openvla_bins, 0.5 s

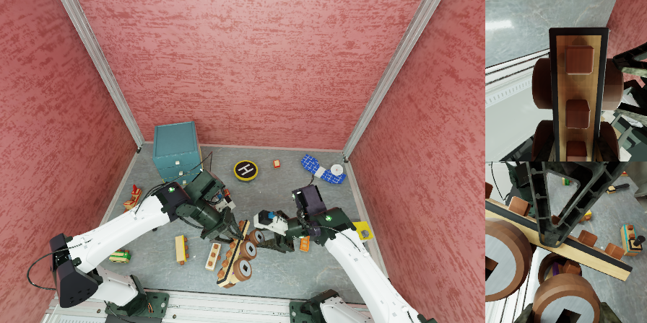R 55 228 656, -81 38 45, 2 -75 66, 52. L -19 227 637, 71 65 27, 69 -56 -45, 31. Camera 896, 1 -64 -77

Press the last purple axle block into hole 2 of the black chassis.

128 128 128 128 128 128 28 128 128 128 128 128 128 0
